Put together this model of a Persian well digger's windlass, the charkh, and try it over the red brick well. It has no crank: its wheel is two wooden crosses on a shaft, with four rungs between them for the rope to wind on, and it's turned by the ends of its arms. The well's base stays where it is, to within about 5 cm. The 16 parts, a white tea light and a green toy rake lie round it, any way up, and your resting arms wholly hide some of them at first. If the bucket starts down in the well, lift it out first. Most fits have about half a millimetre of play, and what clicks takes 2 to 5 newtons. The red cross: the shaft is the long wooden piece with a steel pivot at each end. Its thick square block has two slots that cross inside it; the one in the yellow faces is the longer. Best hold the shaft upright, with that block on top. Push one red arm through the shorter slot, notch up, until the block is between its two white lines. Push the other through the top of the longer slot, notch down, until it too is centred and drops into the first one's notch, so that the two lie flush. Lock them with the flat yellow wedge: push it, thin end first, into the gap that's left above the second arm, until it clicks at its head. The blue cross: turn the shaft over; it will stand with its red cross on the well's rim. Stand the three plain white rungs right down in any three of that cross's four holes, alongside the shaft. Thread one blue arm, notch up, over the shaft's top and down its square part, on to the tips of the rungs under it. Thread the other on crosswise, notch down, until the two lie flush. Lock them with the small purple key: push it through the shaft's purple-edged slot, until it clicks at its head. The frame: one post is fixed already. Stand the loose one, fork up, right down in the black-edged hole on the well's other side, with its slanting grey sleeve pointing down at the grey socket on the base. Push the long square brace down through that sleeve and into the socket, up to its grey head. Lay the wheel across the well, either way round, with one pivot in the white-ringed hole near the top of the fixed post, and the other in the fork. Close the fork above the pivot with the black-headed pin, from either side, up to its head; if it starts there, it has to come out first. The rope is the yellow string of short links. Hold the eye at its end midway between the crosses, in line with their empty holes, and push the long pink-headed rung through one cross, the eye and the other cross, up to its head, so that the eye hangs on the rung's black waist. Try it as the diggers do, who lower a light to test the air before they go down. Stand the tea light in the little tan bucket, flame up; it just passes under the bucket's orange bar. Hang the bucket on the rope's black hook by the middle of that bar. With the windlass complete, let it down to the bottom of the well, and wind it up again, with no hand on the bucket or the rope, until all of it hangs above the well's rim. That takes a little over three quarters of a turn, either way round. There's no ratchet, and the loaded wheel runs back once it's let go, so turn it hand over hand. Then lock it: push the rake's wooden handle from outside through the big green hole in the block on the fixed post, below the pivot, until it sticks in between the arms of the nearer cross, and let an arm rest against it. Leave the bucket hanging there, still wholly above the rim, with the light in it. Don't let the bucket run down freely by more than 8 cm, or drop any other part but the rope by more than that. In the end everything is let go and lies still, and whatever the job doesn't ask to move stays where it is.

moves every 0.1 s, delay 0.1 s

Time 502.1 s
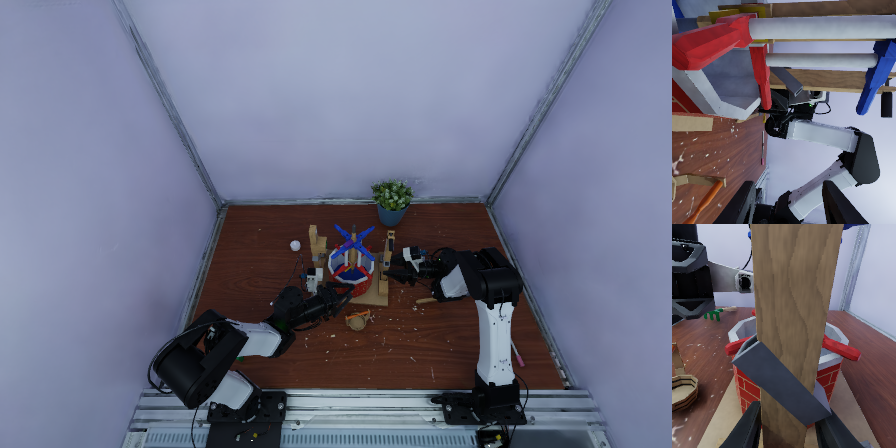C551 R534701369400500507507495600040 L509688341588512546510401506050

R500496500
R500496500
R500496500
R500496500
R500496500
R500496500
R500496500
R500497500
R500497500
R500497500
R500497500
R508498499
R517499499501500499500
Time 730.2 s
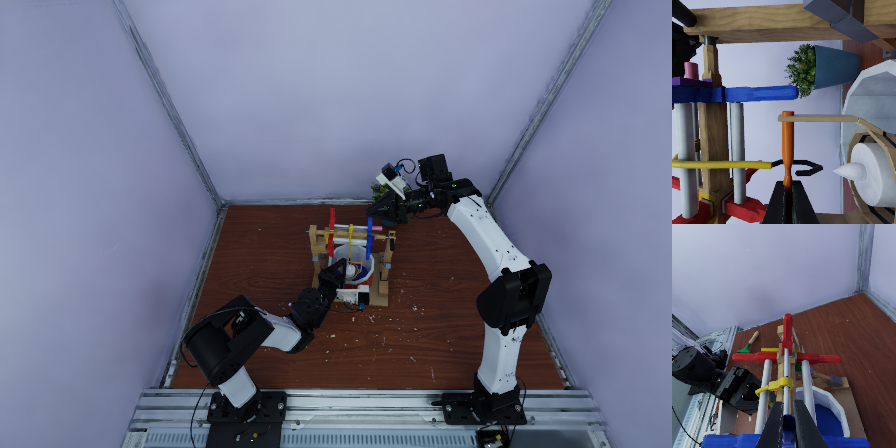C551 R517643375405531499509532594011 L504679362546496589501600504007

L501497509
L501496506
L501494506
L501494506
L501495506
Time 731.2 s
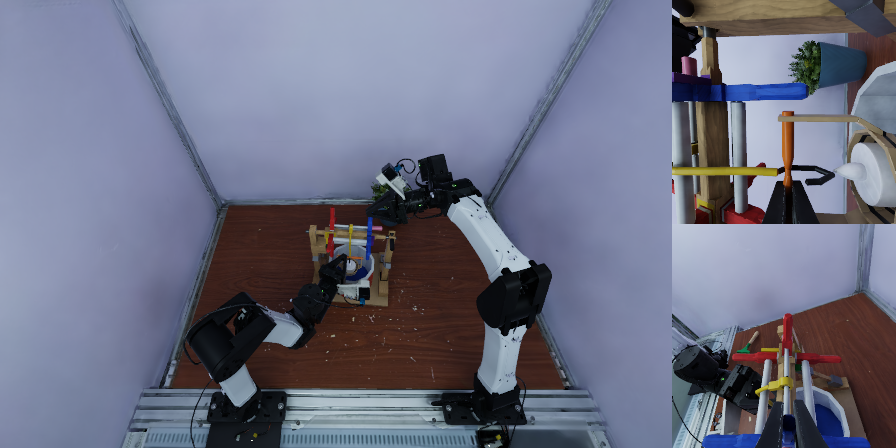C551 R517643375405531499509532594011 L504678364545495589501600505007

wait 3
L500502500
L500503500500500499494
L499505500
L498504500
L497503499
L497503498502500497494
L498505496
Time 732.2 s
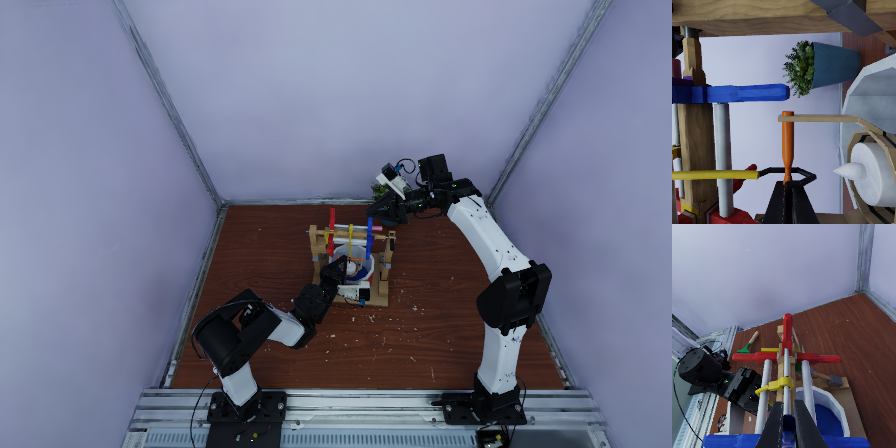C551 R517643375405531499509532594011 L504681365545496589501600504007

L497507495
L497504495
L497505494
L497505494500500499494
L497509494
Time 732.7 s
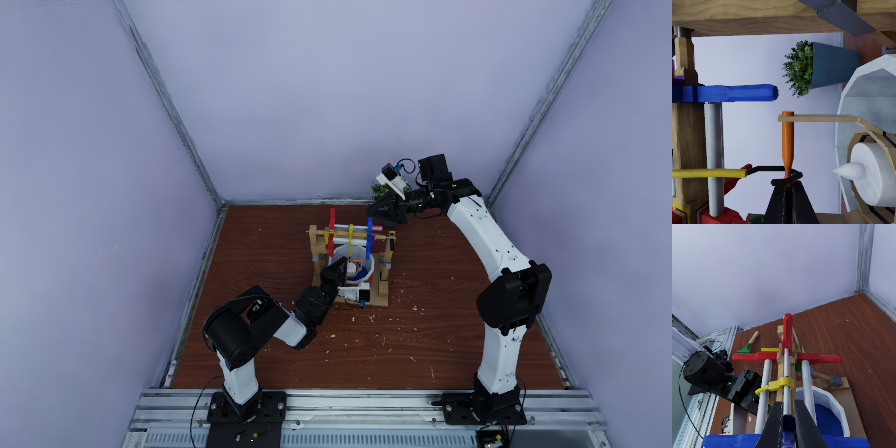C551 R517643375405531499509532594011 L504683365545494589502600505007

L497508494
L497507494
L497507494
L497507495
L497507495
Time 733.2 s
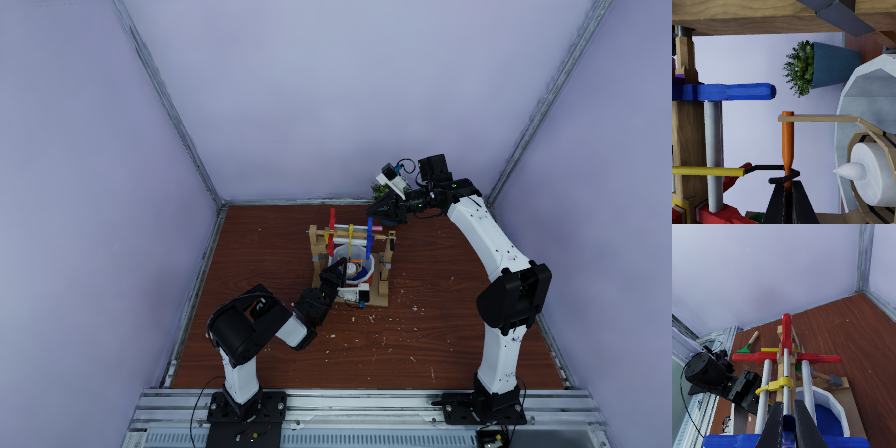C551 R517643375405531499509532594011 L504684365545493589503600506007

L497507495
L497506496
L499506498
L500506499498501502494
L501506499498501502494
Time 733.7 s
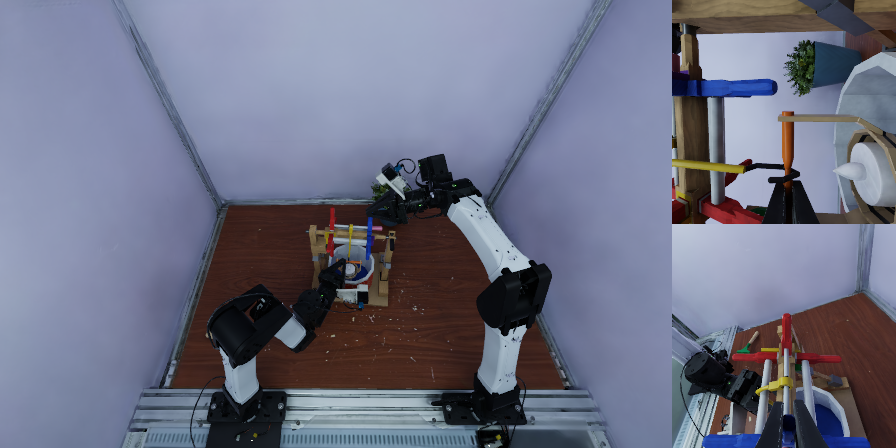C551 R517643375405531499509532594011 L503684364545492589503600507007

L500506499498500502494
L500506499498500502494
L500506499498500502494
L500505499498500502494
L500505500
L500505500
L500505500
L500505500
L500505500
L500505500
L500505500
L500502500
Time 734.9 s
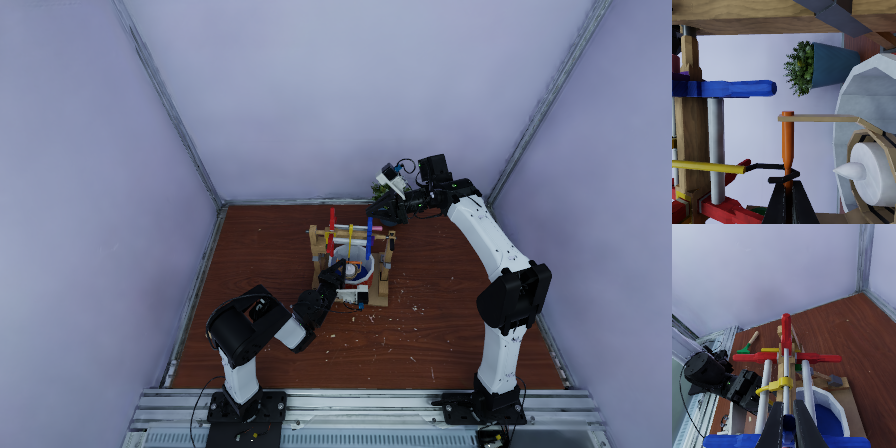C551 R517643375405531499509532594011 L503684364545493589503600506007

L500500500500500500494
L500500500500500500514
L500500500501500499512
L500499500501500499509
L500493501502500498500
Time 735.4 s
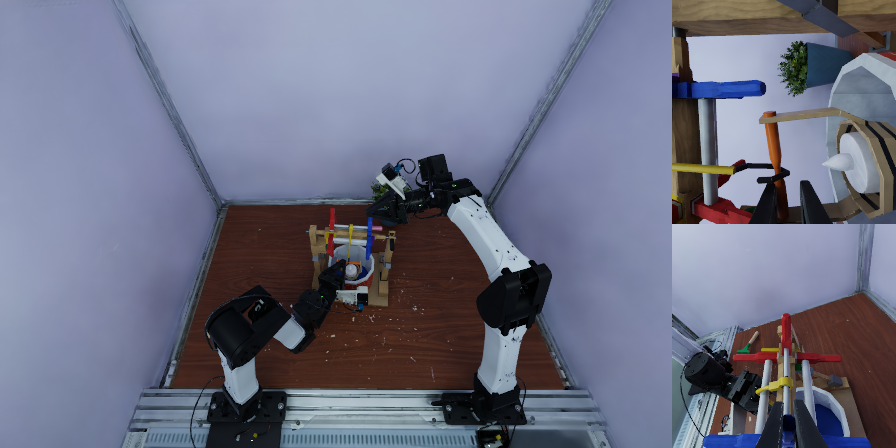C551 R517643375405531499509532594010 L503686364546496589501600504019

L500494501502500498500
L500493501502500498500
L500493501502500498500
L501494501502500498500
L500494501502500498500
L500494501502500498500
L500494501502500498500
L501494501502500498500
L500494501502500498500
L500494501502500498500
L500494501502500498500
L501494500
L501495500
L501495501
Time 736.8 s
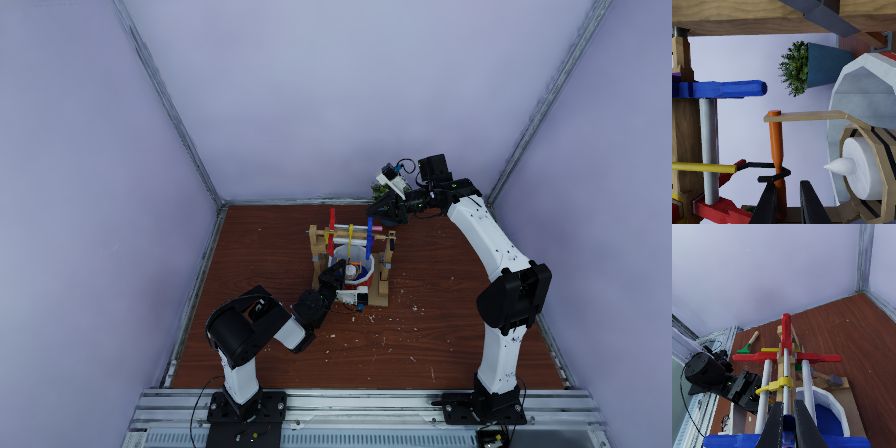C551 R517643375405531499509532594010 L503685364546495589502600505019

L500496501
L500496501
L501497500
L501497500
hold
